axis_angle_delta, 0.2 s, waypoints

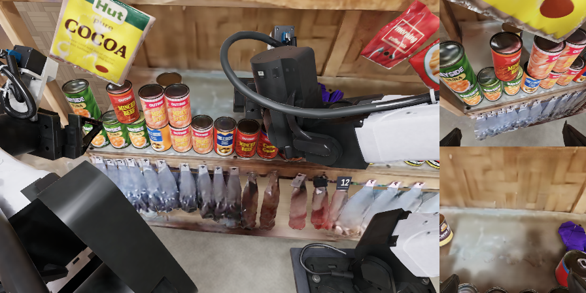R 300 -73 203, 96 0 -27, 0 -100 0, 92. L 197 270 197, 82 -25 -51, -28 -96 2, 85. Camera -129 12 494, 67 1 -74, 2 -100 0

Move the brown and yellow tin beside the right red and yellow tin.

right position: 1.5 1.0 0.2; rotation: -0.48 -0.72 0.50 1.2
left position: 0.8 2.9 2.2; rotation: 0.39 -0.71 -0.58 5.9; gripper: 8.6
